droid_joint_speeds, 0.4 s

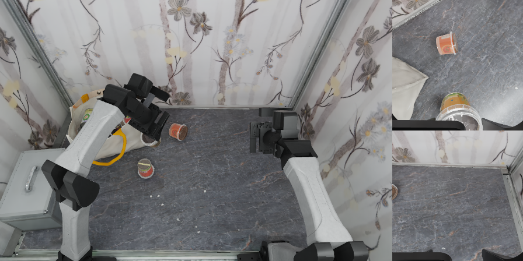R joints 1 72 71 -41 0 -1, 337 -303 231, 75 1 -67, 2 -100 1, 74. L joints -26 119 134 -78 7 9, 389 97 233, 35 -31 -88, -61 -79 3, 65. Camera -122 -46 895, 62 -3 -78, -2 -100 2

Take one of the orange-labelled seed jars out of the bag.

[0.00, 0.00, 0.00, 0.00, 0.00, 0.00, 0.01, -0.21, 0.47, -0.02, -0.03, -0.04, -0.25, 0.67]
